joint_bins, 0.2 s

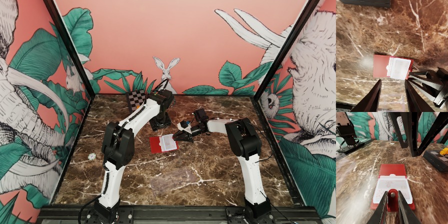R joints 22 133 85 -18 -70 -64, 374 12 49, -21 93 -32, 98 21 -1, 21. L joints -29 122 112 -72 -2 -51, 391 94 117, 12 -3 -99, 37 -93 7, 47. Camera -124 67 878, 64 -1 -77, 0 -100 2

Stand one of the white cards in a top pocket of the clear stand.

128 152 178 53 126 76 41 128 128 128 128 128 127 126
